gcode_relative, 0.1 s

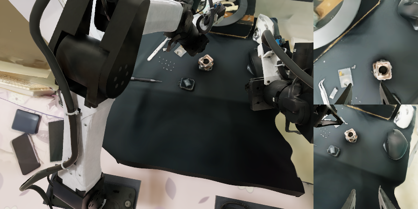R 321 -147 166, 54 21 -82, 32 -95 -4, 33. L 479 9 90, 33 -31 -89, -72 -69 -2, 40. Camera 60 6 681, 32 15 -94, 18 -98 -9

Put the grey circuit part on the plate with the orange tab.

T1 G91 G1 X0.0 Y0.0 Z0.0 A0.0 B0.0 C0.0 S33.6
T2 G91 G1 X2.6 Y8.1 Z-3.6 A0.2 B0.0 C-1.4 S31.6
